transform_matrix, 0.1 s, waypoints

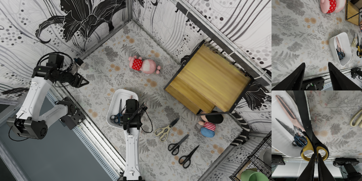R 237 -19 131, -9 -3 -100, 11 -99 2, 10. L 198 354 163, 45 -32 -83, 14 -90 42, 58. Camera 272 -18 997, 13 14 -98, 74 -68 0
right matrix: 0.991 0.105 -0.087 0.237 0.103 -0.994 -0.031 -0.019 -0.090 0.022 -0.996 0.131; gripper: 0.010
left matrix: 0.881 0.136 0.453 0.198 0.305 -0.896 -0.324 0.354 0.362 0.423 -0.831 0.163; gripper: 0.058

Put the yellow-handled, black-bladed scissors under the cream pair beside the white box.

right matrix: 0.999 -0.011 -0.047 0.273 -0.010 -1.000 0.024 -0.053 -0.047 -0.023 -0.999 0.139; gripper: 0.000
left matrix: 0.883 0.138 0.449 0.199 0.308 -0.892 -0.332 0.355 0.355 0.431 -0.830 0.162; gripper: 0.059
